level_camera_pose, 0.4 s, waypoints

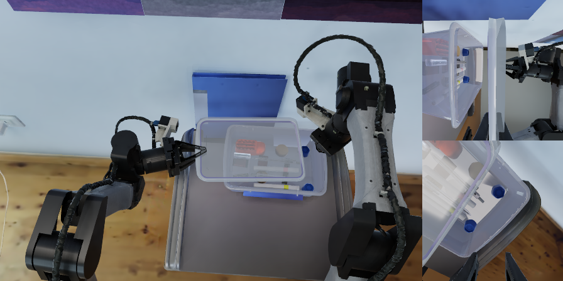R 259 754 350, -2 99 10, 79 -5 61, 30. L -37 772 342, 97 6 22, 6 -100 4, 9. Camera 919, -2 90 43, 100 2 0
R565689338498599510579495561030 L491693336597506522506400504009

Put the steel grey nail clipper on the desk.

R559693336501600506599499512030 L455677327581530551528405511000
